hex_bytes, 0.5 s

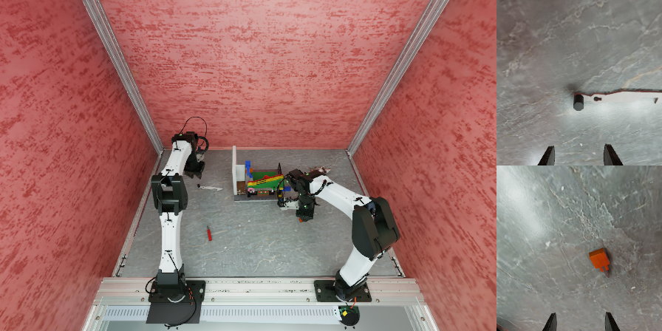R 253 807 394, 16 98 -5, 29 0 96, 37. L -249 801 598, 0 100 1, 98 0 -18, 37. Camera 892, 1 77 64, 100 -1 0

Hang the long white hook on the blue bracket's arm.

8688618E17D88CF5839908128179F580C80F83B9DF
